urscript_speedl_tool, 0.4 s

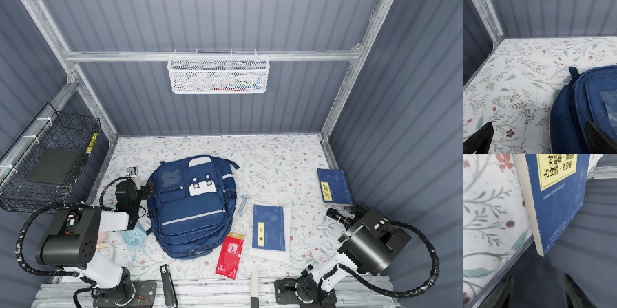R 489 868 396, 27 58 77, 20 -81 55, 49. L -411 816 511, -21 41 89, 98 11 18, 93. Camera 903, -1 78 63, 100 1 0

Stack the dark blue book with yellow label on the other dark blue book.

speedl(in_tool([-0.001, 0.001, 0.001, -0.01, 0.00, 0.00]), a=5) # right
rq_move(123) # right
speedl(in_tool([0.000, 0.000, 0.000, 0.00, 0.00, 0.00]), a=5) # left
rq_move(0) # left
